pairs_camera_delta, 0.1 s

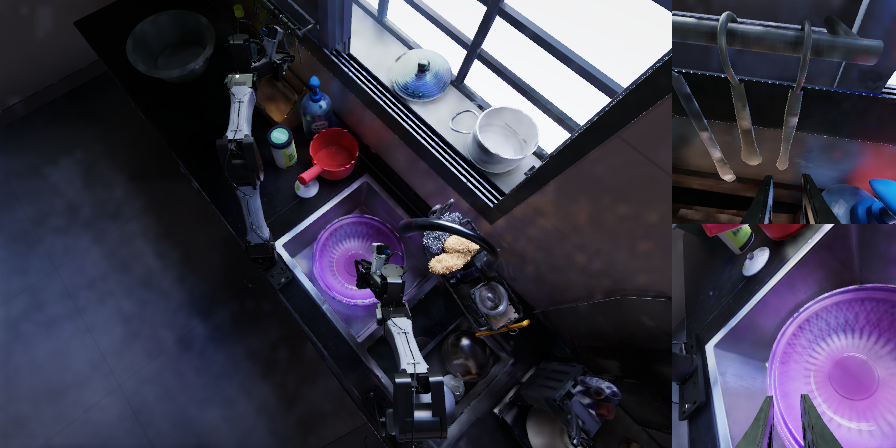R 77 124 1030, -43 -49 76, 86 3 51, 21. L -150 -537 1041, 69 -54 48, 72 62 -32, 21. Camera 1101, 0 -34 -94

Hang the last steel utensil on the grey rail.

R: position x=+0 y=+0 z=+0 grip=+1 | L: position x=-29 y=+19 z=-42 rotation rx=+4.6 ry=-0.1 rz=+1.6 grip=+1
